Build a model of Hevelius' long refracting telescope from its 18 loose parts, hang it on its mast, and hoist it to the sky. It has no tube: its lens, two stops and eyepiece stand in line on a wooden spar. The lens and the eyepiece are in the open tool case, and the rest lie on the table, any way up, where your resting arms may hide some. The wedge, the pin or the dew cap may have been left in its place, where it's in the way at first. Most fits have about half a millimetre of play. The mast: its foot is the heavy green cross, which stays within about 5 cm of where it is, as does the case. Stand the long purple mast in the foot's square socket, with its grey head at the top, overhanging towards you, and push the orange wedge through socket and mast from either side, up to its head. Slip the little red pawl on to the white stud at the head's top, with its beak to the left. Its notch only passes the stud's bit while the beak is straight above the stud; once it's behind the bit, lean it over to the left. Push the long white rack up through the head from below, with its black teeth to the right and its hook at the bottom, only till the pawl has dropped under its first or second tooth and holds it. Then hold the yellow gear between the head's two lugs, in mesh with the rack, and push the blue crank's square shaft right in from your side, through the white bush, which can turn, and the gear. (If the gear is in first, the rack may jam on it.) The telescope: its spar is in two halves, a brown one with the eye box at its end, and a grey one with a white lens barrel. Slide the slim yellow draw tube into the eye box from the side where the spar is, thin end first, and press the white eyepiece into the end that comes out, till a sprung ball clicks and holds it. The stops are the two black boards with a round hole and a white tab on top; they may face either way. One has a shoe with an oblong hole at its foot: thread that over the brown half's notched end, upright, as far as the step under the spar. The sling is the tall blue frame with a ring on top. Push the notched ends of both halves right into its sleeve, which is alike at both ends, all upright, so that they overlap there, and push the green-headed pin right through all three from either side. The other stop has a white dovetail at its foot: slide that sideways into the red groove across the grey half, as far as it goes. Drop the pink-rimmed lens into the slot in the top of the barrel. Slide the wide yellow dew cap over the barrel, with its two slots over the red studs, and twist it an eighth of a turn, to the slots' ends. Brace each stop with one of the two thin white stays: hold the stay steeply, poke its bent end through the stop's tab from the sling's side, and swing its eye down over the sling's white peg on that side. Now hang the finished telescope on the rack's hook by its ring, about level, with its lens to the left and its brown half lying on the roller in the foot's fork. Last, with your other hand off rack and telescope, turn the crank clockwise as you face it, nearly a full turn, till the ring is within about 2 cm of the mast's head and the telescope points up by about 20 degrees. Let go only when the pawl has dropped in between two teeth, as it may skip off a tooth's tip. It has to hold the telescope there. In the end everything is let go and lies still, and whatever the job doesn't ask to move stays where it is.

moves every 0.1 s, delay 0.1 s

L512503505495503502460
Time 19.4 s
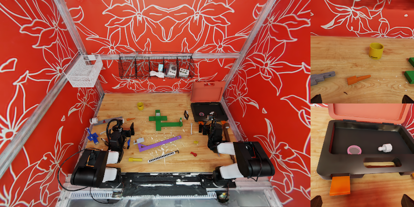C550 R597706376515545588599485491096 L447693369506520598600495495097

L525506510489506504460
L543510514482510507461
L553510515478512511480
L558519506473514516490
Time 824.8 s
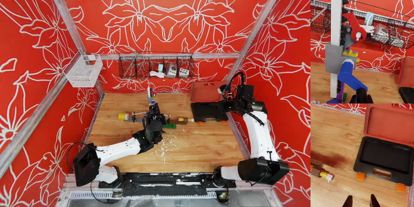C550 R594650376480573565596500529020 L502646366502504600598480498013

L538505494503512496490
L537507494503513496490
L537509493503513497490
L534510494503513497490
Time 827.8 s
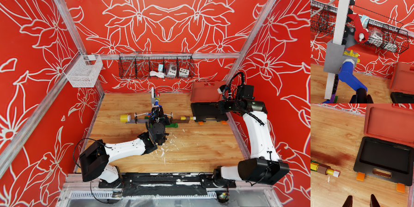C550 R594650376480573565596500529020 L507647365505498600596472495013

L511507499498506503490
L511507499498506503490
L511507499498506503490
L510506499498506503490
L510507499498506503490
L510507499498506503490
L510507499498506503490
L507505499499504503490
L504504499499503502490
L503504499499502501490
L501503499499501501490
L499501499500500500490
L499502499
L499502499
hold
L499502499
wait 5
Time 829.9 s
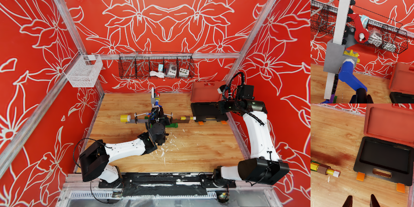C550 R594650376480573565596500529020 L507647365505497600596472495013

L499501500499500501524
L499501500499500501524
L497502500499498501518
L488503503498493501500
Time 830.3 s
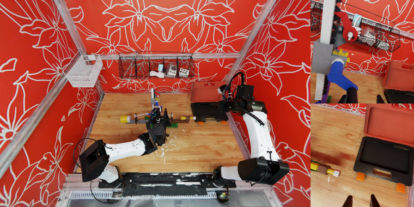C550 R594650376480573565596500529020 L510646364511497599595472488036

L488503503498493501500
L488503503498493501500
L489503503499494502500
L489503503499494502500
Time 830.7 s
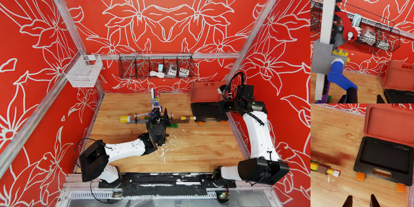C550 R594650376480573565596500529020 L510646364511497599595471488036

L490503503499494502500
L490503503499494501500
L490503503499494501500
L491502503499495501500
L492502503499495501500
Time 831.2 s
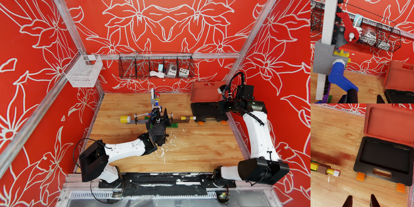C550 R594650376480573565596500529020 L510646364510497599595471490036

L494503503499496502500
L496503503499497502500
L498503502
L500502502
